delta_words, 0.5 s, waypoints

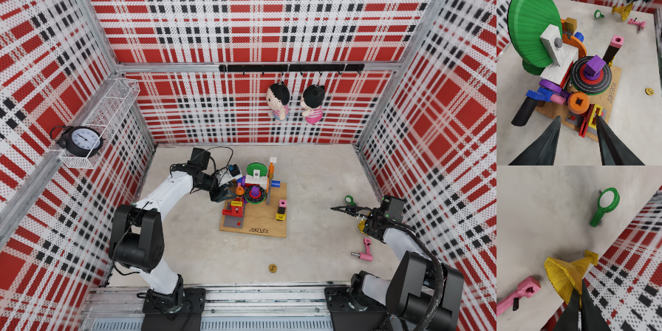R 490 809 383, 31 82 48, 45 -57 69, 3. L -64 712 469, 68 70 19, 27 0 -96, 52. Camera 880, 0 77 64, 100 0 0

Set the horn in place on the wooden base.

R left 67 up 50 tipaway 11 ccw 12 tipleft 4 close 3 L open 1
